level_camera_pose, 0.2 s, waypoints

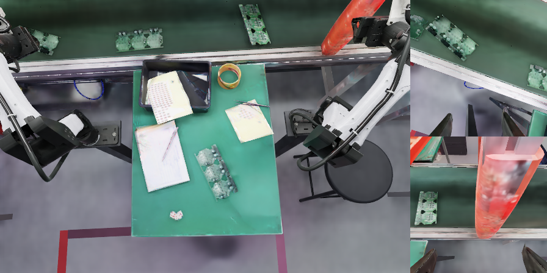R 435 597 453, -4 56 83, 100 -1 5, 92. L -525 670 433, -12 82 56, 92 -13 38, 50. Camera 889, -1 97 23, 100 1 0
R609649363496556583600499505092 L369667358488582556592487538050

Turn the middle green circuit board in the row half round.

L361680364486581558577473557050
